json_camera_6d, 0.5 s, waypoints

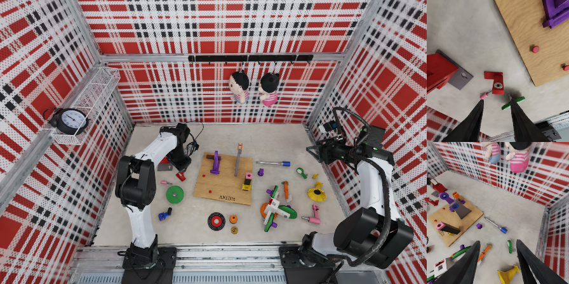R 411 18 763, -41 -18 89, 87 -38 32, 61. L -155 122 906, -1 62 79, 73 54 -42, 46. Camera 880, 0 -64 -77
{"right": {"position": [0.411, 0.018, 0.763], "rotation": [-0.282, -0.907, -0.314, 0.867, -0.381, 0.322], "gripper": 0.061}, "left": {"position": [-0.155, 0.122, 0.906], "rotation": [0.685, -0.571, 0.453, 0.729, 0.543, -0.417], "gripper": 0.046}}

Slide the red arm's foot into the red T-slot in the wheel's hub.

{"right": {"position": [0.411, 0.018, 0.763], "rotation": [-0.282, -0.906, -0.314, 0.867, -0.381, 0.322], "gripper": 0.060}, "left": {"position": [-0.159, 0.125, 0.907], "rotation": [0.705, -0.546, 0.453, 0.709, 0.541, -0.452], "gripper": 0.045}}
